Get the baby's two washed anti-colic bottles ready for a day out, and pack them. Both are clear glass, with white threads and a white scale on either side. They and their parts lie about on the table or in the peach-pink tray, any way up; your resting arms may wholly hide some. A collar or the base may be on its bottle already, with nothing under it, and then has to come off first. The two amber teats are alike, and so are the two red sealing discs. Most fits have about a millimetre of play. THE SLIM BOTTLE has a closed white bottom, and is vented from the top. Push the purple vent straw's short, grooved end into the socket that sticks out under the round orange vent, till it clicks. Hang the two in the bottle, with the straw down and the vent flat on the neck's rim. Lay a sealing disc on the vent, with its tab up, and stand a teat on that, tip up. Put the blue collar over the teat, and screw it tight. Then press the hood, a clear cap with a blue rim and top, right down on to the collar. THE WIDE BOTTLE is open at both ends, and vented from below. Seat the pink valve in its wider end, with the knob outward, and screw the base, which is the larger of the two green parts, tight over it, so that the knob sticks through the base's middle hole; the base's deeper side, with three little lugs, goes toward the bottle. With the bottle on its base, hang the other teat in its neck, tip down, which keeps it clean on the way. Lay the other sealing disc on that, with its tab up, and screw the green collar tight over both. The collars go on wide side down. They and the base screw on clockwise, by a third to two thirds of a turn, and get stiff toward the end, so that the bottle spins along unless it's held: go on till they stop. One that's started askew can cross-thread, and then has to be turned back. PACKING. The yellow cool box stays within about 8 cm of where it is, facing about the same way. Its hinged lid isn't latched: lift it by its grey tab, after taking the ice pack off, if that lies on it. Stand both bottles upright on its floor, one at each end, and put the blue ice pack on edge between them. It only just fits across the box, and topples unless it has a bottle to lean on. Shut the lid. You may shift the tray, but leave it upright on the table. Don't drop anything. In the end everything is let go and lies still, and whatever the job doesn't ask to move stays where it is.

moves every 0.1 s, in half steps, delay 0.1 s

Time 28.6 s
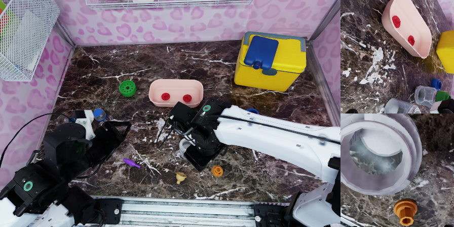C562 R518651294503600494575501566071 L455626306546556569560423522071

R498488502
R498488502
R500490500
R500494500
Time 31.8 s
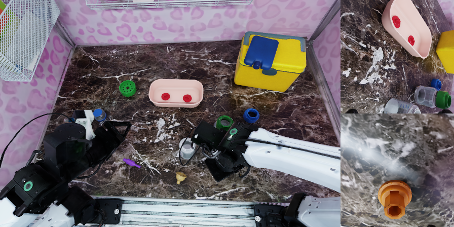C562 R530660285500600496589502545043 L455626306546556569560423522071

R496528501
R496524499
R498526500
R498526500
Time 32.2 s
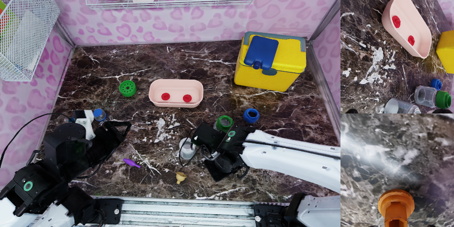C562 R530663286499600497589502545043 L455626306546556569560423522071

R498522500
R498516500
R498512500
R498510498
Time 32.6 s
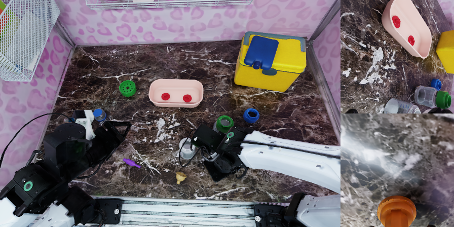C562 R529665286499600497589502545043 L455626306546556569560423522071

R501510496
R501508496
R501504496
hold
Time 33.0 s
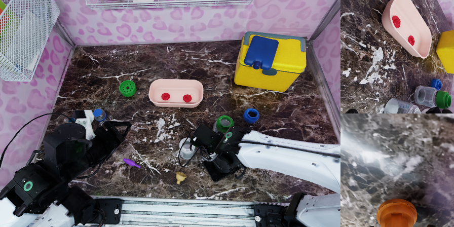C562 R529666286500600496589502545043 L455626306546556569560423522071

R500500498500500500472
R500500498500500500472
R500500500500500500485
hold
